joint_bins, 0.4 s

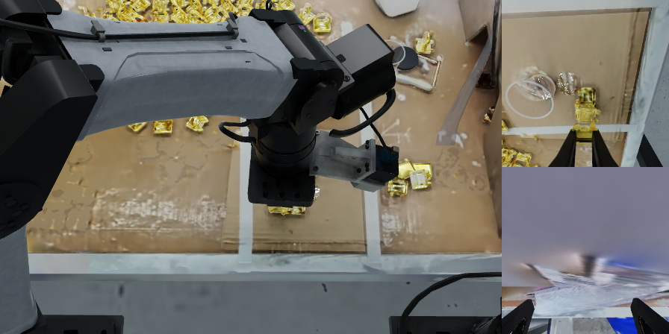R joints -97 93 82 -87 -55 -103, 105 -529 240, 83 -2 -56, -1 -100 4, 94. L joints -57 107 71 -54 0 37, 178 -27 49, 0 0 -100, -100 8 0, 17. Camera -114 0 721, 43 1 -90, 1 -100 -1

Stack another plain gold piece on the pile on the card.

128 128 128 128 128 128 255 128 129 121 138 129 129 27
